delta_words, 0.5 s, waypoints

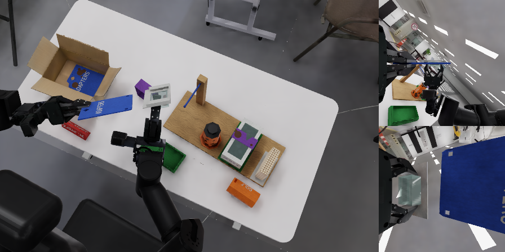R -100 1034 411, 17 -70 70, 6 -70 -71, 68. L -325 1072 410, 99 -15 8, 16 69 -70, 4. Camera 1340, 0 95 31, 100 0 0

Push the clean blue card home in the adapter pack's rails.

R right 0 tipaway 0 close 40 L right 22 up 13 away 14 tipaway 2 cw 1 tipright 2 close 4
